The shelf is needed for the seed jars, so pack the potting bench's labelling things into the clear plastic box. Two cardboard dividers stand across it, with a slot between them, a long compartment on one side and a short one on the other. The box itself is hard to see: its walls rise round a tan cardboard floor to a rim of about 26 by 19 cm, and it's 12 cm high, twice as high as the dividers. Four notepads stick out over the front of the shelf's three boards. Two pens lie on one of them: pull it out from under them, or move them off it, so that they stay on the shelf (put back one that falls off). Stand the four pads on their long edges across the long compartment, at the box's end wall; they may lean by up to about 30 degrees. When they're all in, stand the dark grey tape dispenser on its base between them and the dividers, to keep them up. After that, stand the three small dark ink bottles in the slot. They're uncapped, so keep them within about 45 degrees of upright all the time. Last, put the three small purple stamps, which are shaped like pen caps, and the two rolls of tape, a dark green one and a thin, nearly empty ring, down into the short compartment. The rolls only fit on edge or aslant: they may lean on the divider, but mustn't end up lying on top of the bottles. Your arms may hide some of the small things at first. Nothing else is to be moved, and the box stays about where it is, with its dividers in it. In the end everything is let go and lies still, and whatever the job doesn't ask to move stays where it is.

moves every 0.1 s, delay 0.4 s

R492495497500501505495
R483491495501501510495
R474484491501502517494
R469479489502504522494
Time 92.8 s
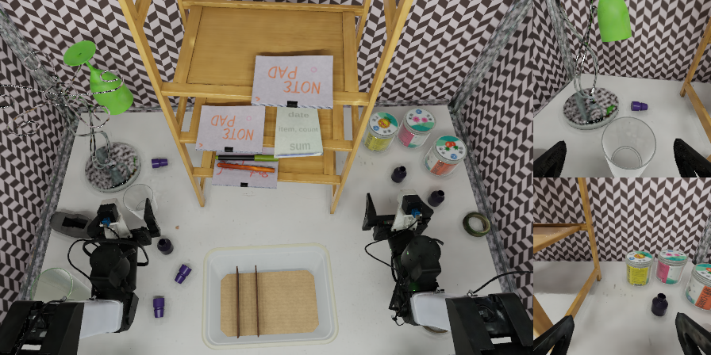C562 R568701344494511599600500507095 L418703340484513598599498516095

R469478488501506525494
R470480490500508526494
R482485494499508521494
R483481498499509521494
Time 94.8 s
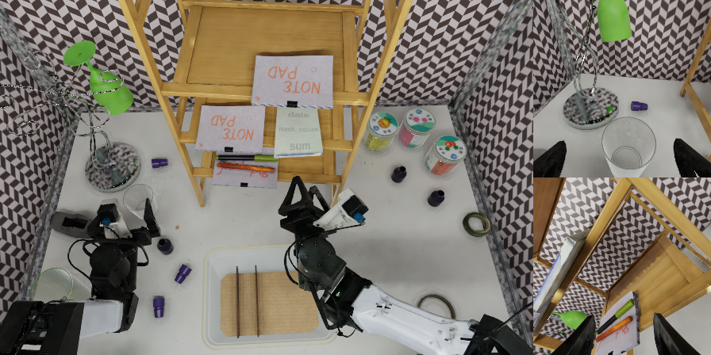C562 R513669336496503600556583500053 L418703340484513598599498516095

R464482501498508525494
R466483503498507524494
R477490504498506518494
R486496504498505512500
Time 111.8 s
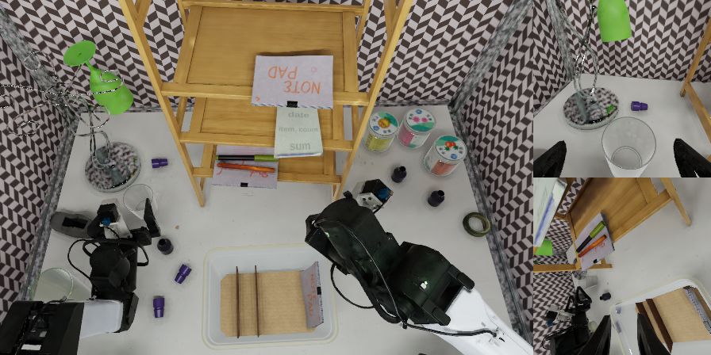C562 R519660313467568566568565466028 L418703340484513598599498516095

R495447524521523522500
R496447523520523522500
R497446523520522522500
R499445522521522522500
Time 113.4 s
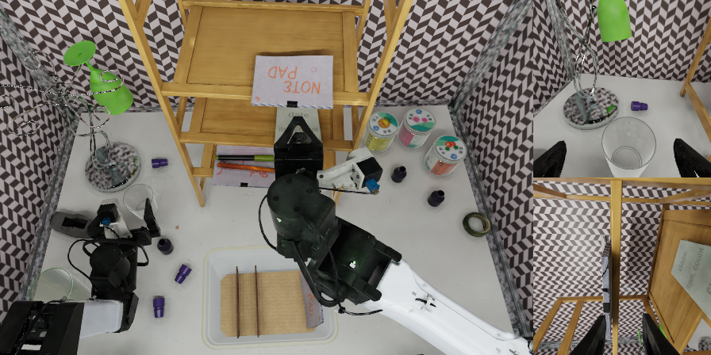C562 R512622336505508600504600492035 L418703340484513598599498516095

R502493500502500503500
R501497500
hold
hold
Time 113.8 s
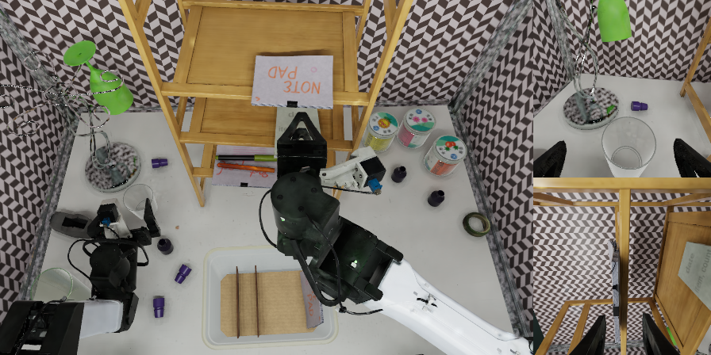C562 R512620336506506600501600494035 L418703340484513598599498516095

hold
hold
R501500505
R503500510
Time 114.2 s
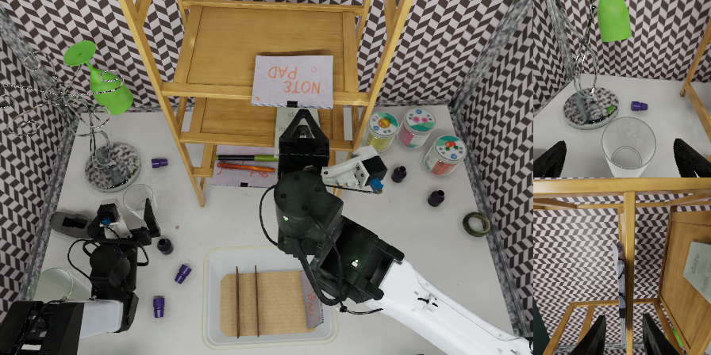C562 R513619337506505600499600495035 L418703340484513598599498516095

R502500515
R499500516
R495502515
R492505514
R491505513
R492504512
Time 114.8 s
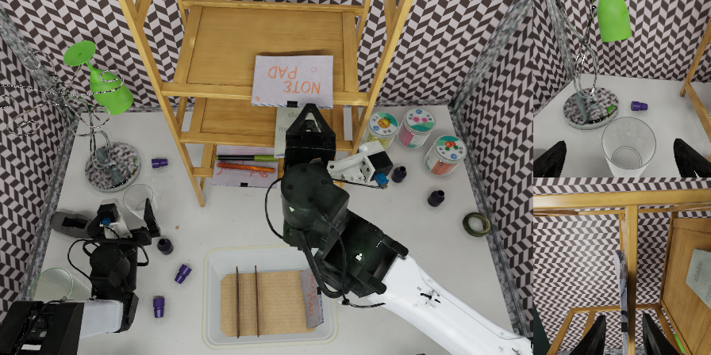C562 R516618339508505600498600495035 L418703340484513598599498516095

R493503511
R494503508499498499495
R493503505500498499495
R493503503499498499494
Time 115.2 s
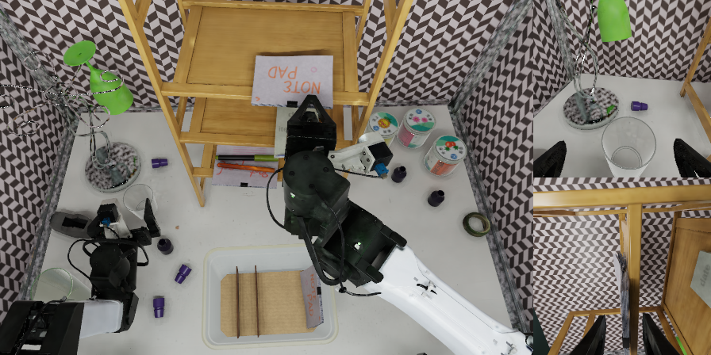C562 R516619344508505600498600495035 L418703340484513598599498516095

R493504503499498499494
R493505503499498498494
R493505503499499498494
R494505503499499498495
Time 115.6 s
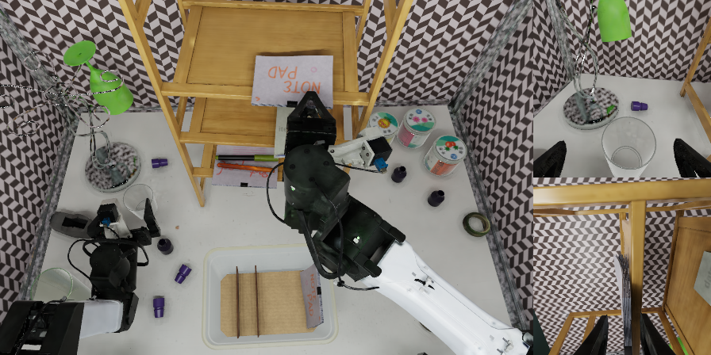C562 R516618345508504600498600496030 L418703340484513598599498516095

R496503502
hold
R500498499
R500498499
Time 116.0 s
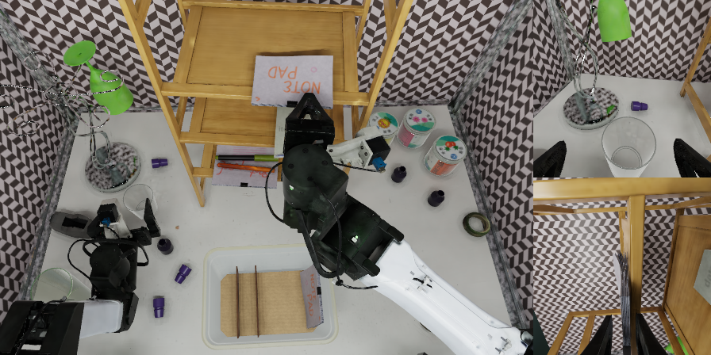C562 R514619346507505600498600495021 L418703340484513598599498516095

R500498499500500500495
R501498499500500500495
R501498500500500500494
R501498500500500499494
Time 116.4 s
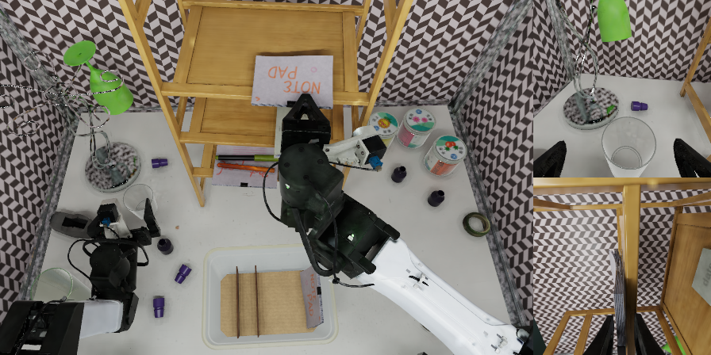C562 R514619346507505600499600495021 L418703340484513598599498516095

R500498500499500499495
R500499499499500499495
R500500500499500500495
R500503500499500500495
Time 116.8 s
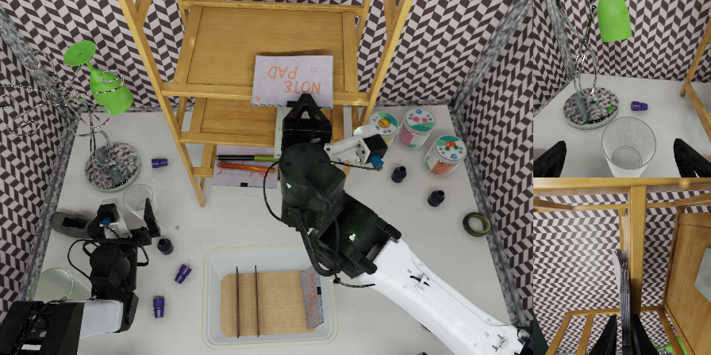C562 R514618346507505600498600495012 L418703340484513598599498516095

R500502500500500500495
R499502500500500500495
R499501500500500500495
R500501500500500500507
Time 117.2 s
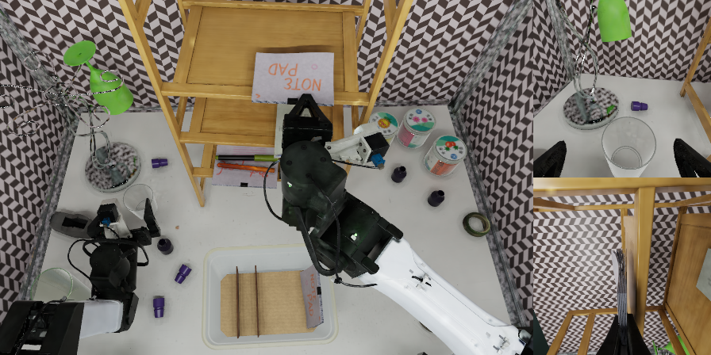C562 R514618346507505600499600495007 L418703340484513598599498516095

R499496490
R498491479
R499485468498496498500
R503477458497493496500
R511475454495489494500
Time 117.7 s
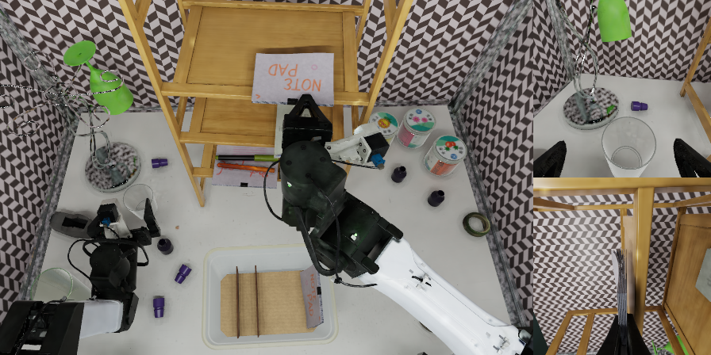C562 R514618346507505600499600495007 L418703340484513598599498516095

R514477452494486492500
R512492455491483489500
R507506457489481485500
R504522462487480483500
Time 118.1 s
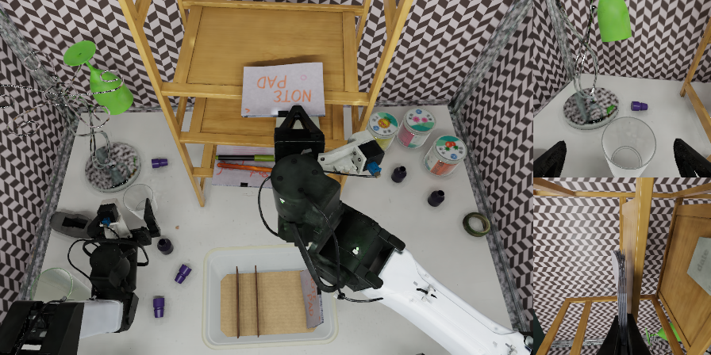C562 R511615336499508600504600492007 L418703340484513598599498516095

R502531465486479482500
R503537468485479482500
R503542470484479482500
R502547473484479482500
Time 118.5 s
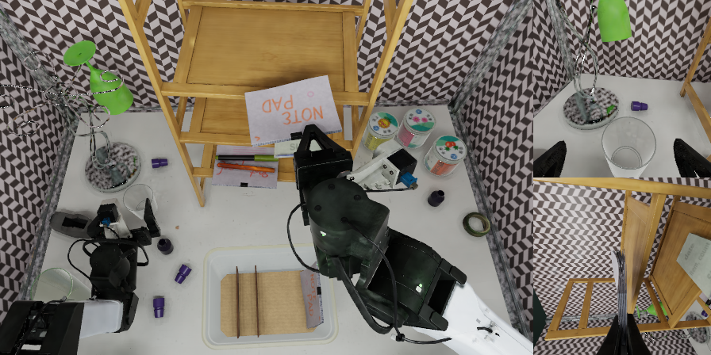C562 R514612324484517597516598485007 L418703340484513598599498516095

R502550475484479482500
R504551476484479482500
R505549477484480483500
R505547477485480484500
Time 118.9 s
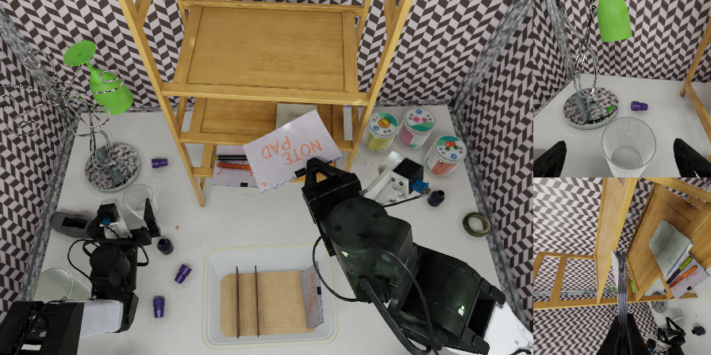C562 R515622316468534589534591477007 L418703340484513598599498516095

R505547477485479484500
R505548476485479485500
R506547476485479485500
R505547476485479485500
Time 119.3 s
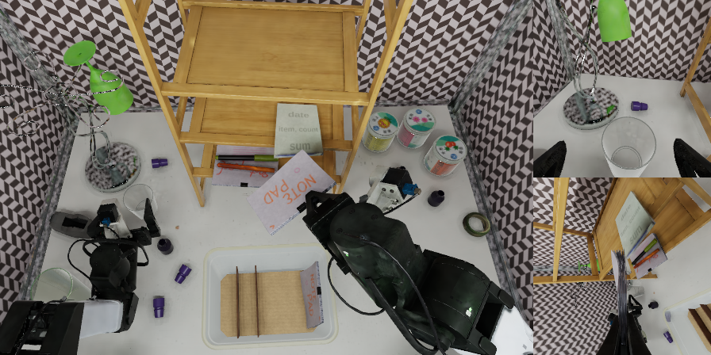C562 R516637310461553575554579472007 L418703340484513598599498516095

R506545477485479486500
R506546477485479486500
R506548478485479485500
R506550479485478485500
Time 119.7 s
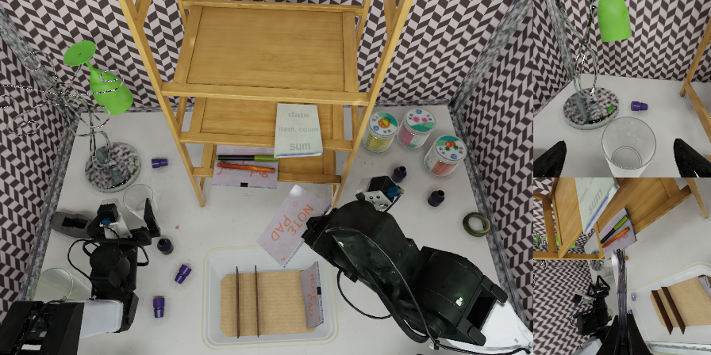C562 R517651305458571557571565472007 L418703340484513598599498516095

R506550480484479485500
R507550482484479485500
R507549483485479485500
R507547486486480486500
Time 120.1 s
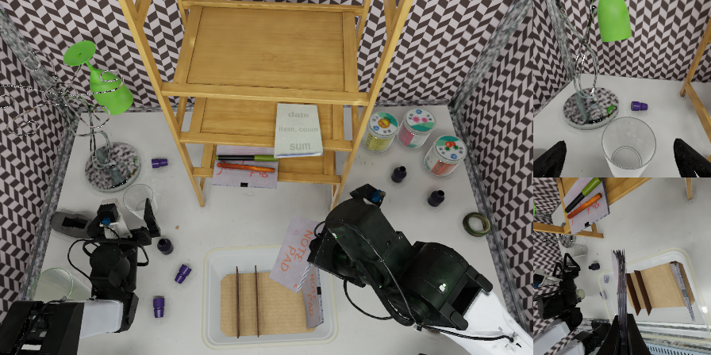C562 R519665300460583538584550479007 L418703340484513598599498516095

R507542488487482487500
R507535491489485489500
R507523492493489493500
R507519493494492494500
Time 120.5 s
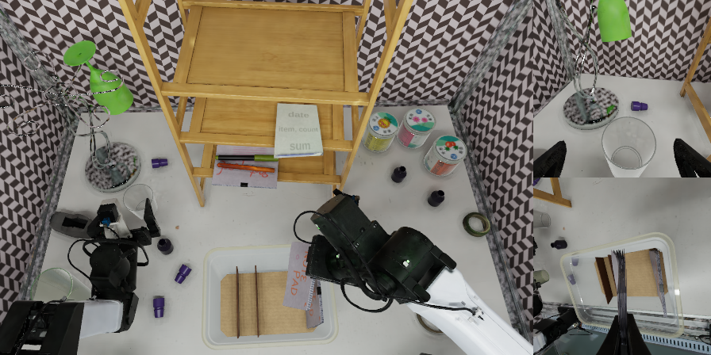C562 R520679297468593518593534489007 L418703340484513598599498516095

R507517493495494495500
R506519495495495495500
R507519495495496495500
R506516496495497496500
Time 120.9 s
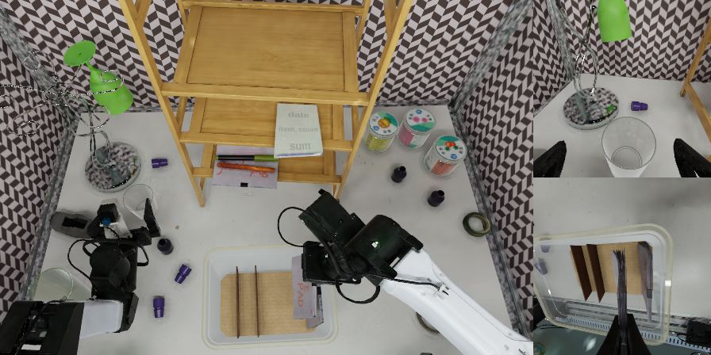C562 R521687296474596508597526499007 L418703340484513598599498516095

R505514497496497497500
R504514497496497497500
R505515496496497497500
R504512496496498497500
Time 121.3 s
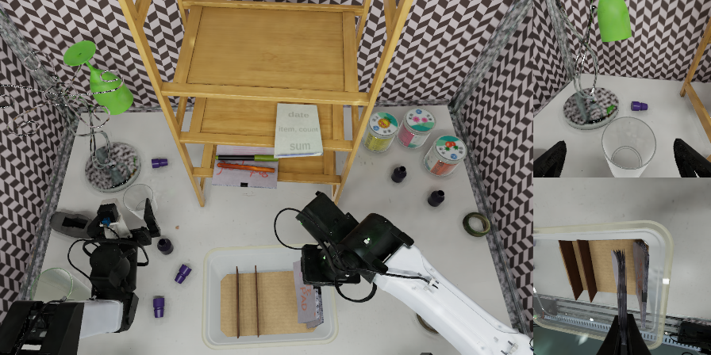C562 R521692296478597504597522502007 L418703340484513598599498516095

R505509496497499497500
R504506496497499498500
R505505495
R505505495498500498500
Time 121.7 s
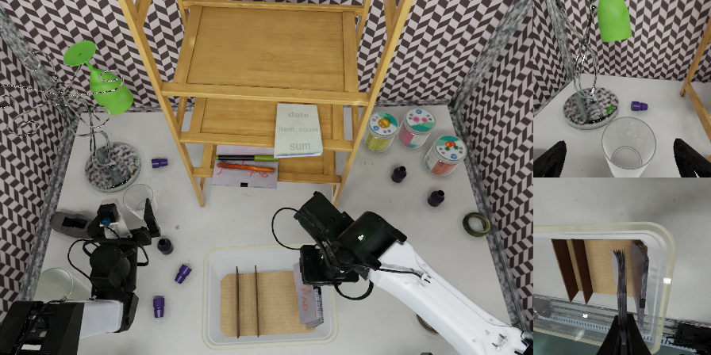C562 R522694296479598502598521505007 L418703340484513598599498516095

R505505495497500498500
R504504496
R503502497
R503502497
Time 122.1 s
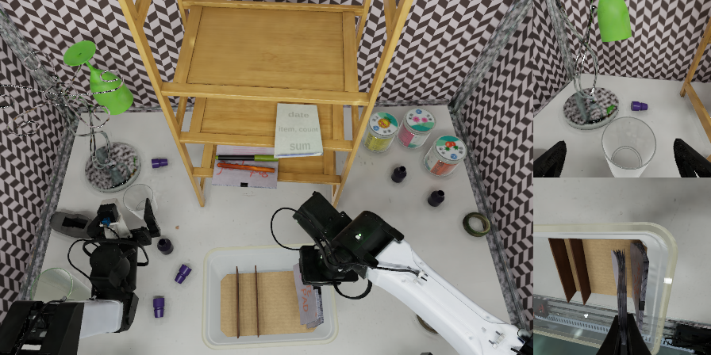C562 R522695296480598501598520505007 L418703340484513598599498516095

R502501497
R502501498
hold
hold
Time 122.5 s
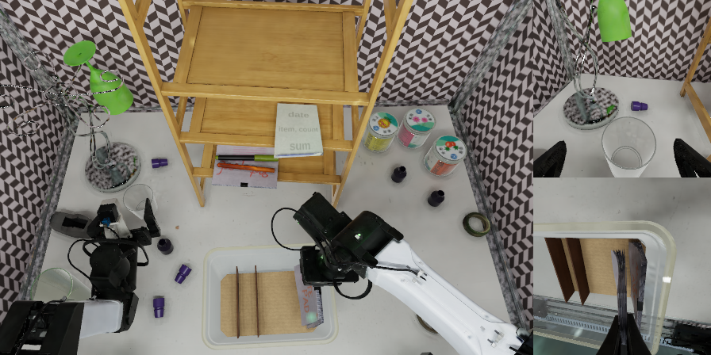C562 R522696296480598500598520505007 L418703340484513598599498516095

hold
hold
R500508500
R500516500
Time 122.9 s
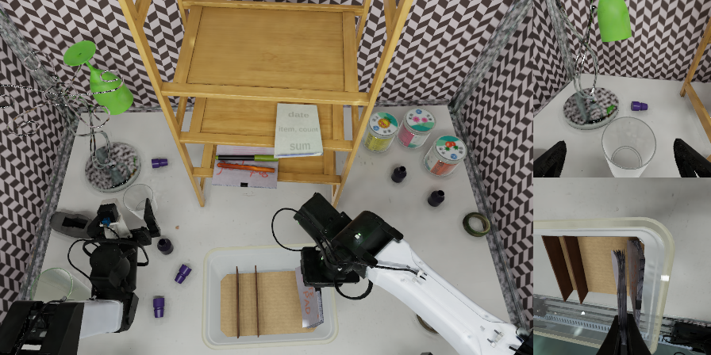C562 R522696295481598499598519505007 L418703340484513598599498516095

R499521501
R496519504
R494511506503500503500
R495509507504500503500
R495508507503500503500
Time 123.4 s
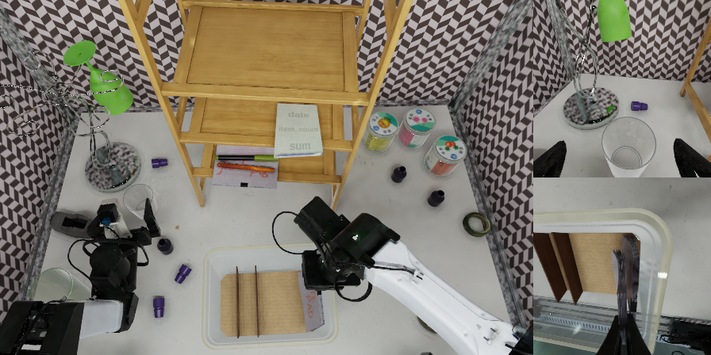C562 R524701293484599496599517504007 L418703340484513598599498516095

R496509506503500502500
R496505506503500502500
R497504505503500502500
R499505505502500502500
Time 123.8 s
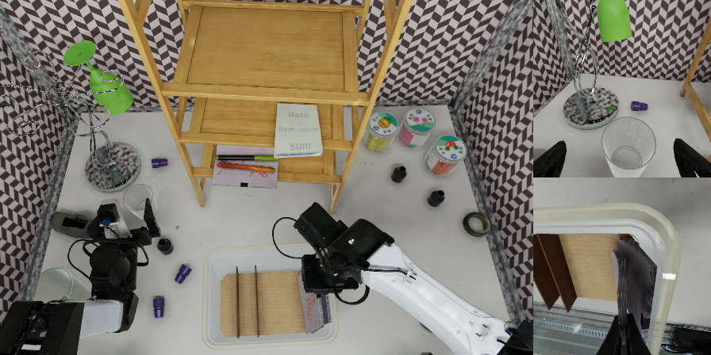C562 R524705294483599497598517505007 L418703340484513598599498516095

R500505505
R501504505
R501503504
R500502503
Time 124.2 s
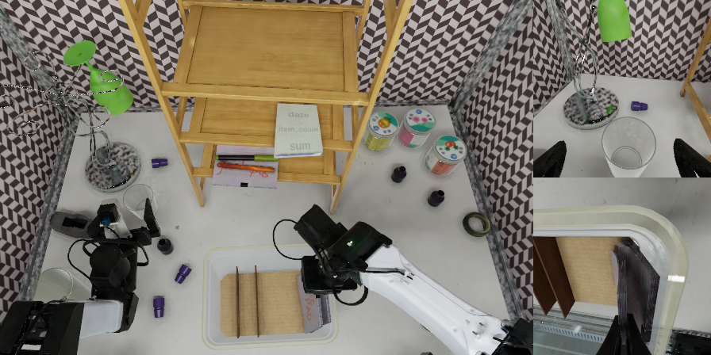C562 R524708294482598497598518505007 L418703340484513598599498516095

R500502503
R500502503
R500502504
R500502503
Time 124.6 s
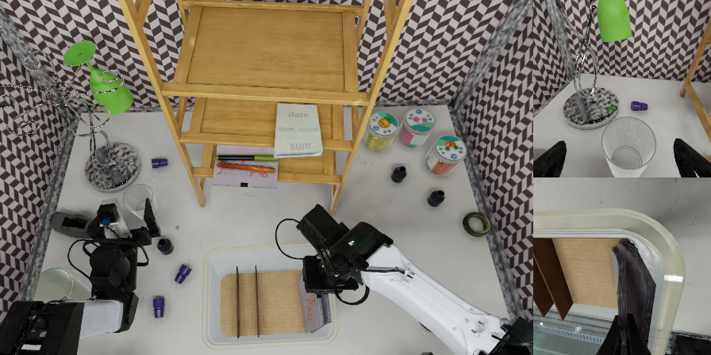C562 R525708294481598497598519504007 L418703340484513598599498516095

R500502503
R499502503
R499502503
R499501503
R499501503
R499501503
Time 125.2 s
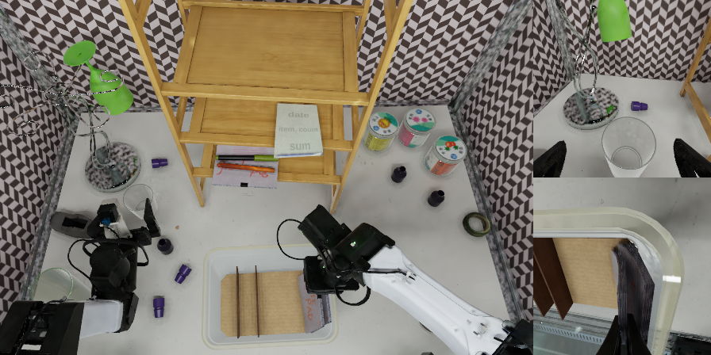C562 R525709294481598497598519505007 L418703340484513598599498516095

R499501503
R499501503
R499501503502500500514
R499501503502500500506
R499500502
hold
R501498499
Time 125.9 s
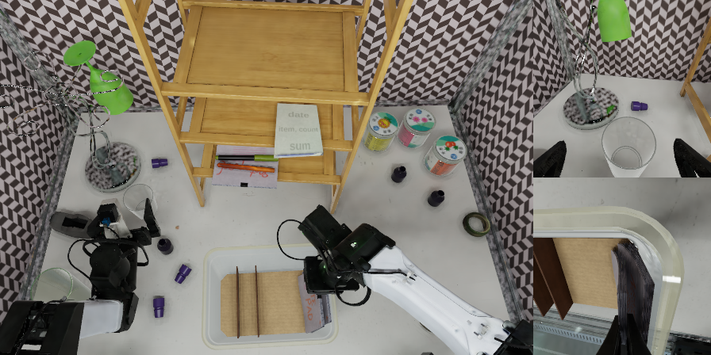C562 R524709294480598498598520505011 L418703340484513598599498516095

R501498499
R501498499
R502493499
R503487500
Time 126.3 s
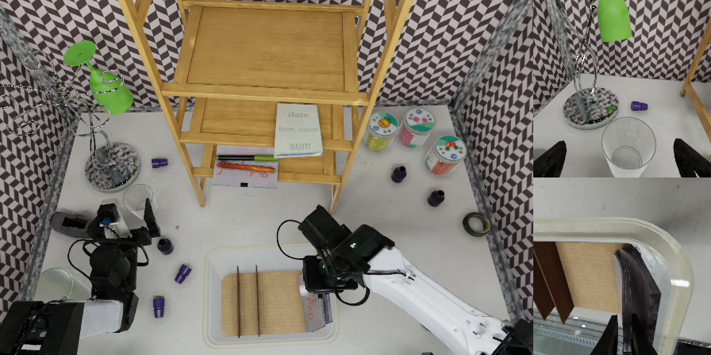C562 R524709295480598499598520505013 L418703340484513598599498516095

R506474500
R508463501
R508459505502502505500
R509459506503504509500
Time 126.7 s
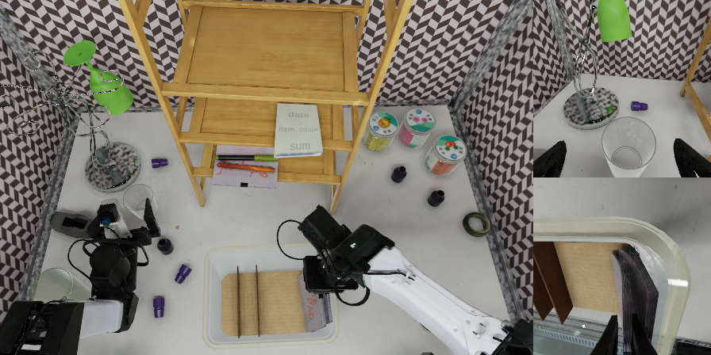C562 R525709295481598499598519505013 L418703340484513598599498516095

R507463508505506514500
R502464510506507518500
R497465513508507522500
R493465517509507525500
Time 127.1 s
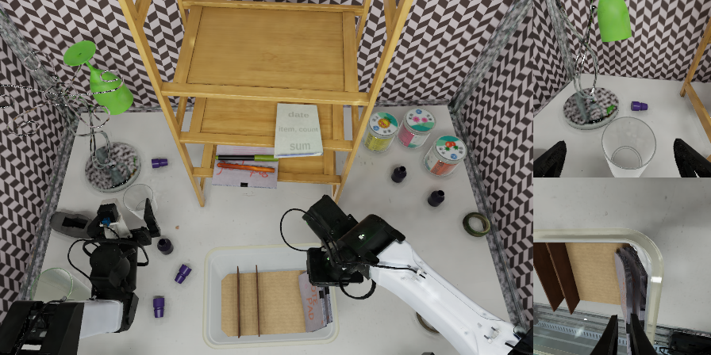C562 R527700298479598502598521502013 L418703340484513598599498516095

R491465520510508527500
R490467521511508528500
R489469521510508528506
R488467523511508529506
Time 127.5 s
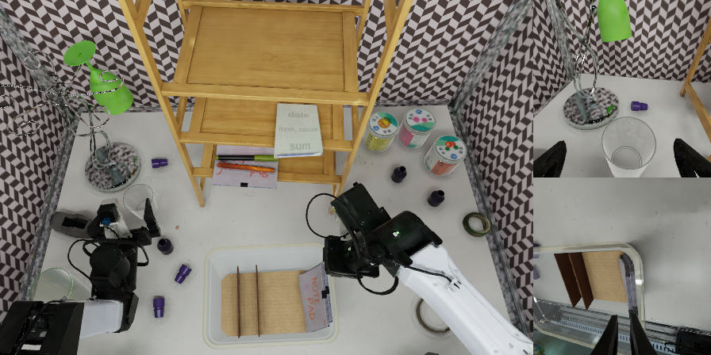C562 R530691302465593510593536494013 L418703340484513598599498516095

R488464525512508530509
R489463526512508530506
R489461526513508530509
R490459527514508530507
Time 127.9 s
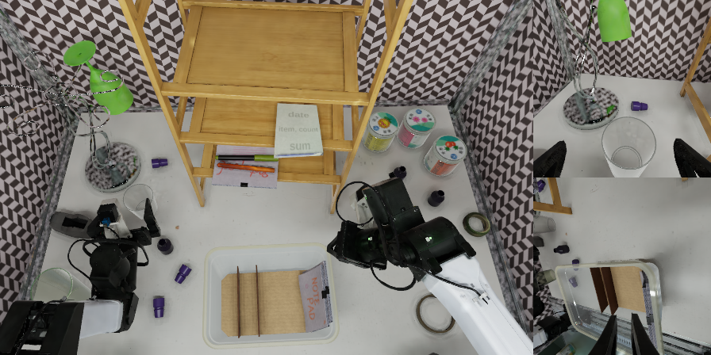C562 R530685309447582522582556487018 L418703340484513598599498516095

R491457526514508530510
R492454527515508530506
R493452527516508530500
R494451527516507530500
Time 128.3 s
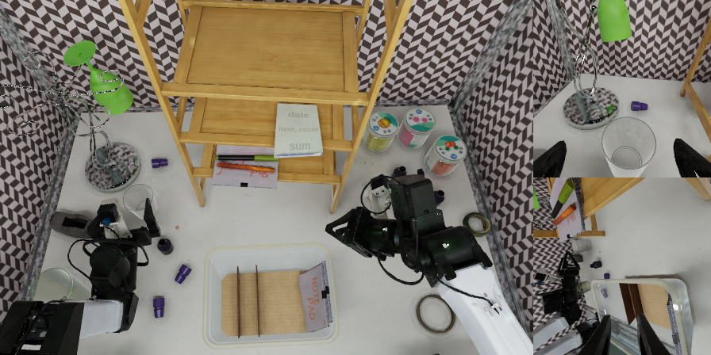C562 R530679316433565535564575483029 L418703340484513598599498516095

R495450527517507529500
R496448526517507529500
R495448525517506527500
R496449524517506526500
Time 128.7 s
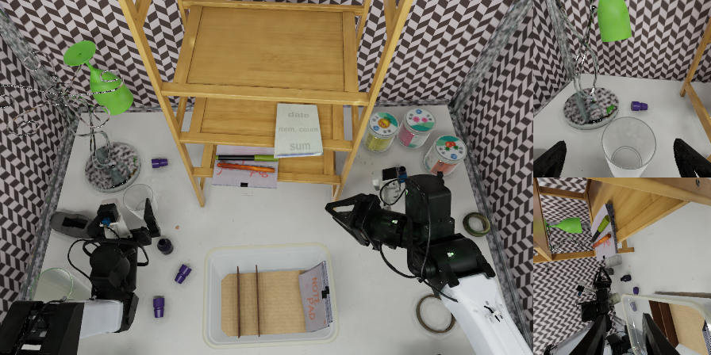C562 R529673324425545549542589482035 L418703340484513598599498516095

R495456520515504521500
R496465515512503516500
R496470510511502511500
R496474508510502509500
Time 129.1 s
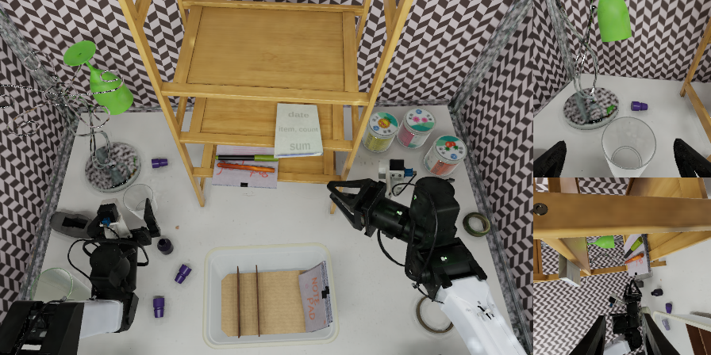C562 R528664332422522559518598488035 L418703340484513598599498516095

R495478507509502508500
R494482506508501507500
R496484503507501505500
R497486501507500504500
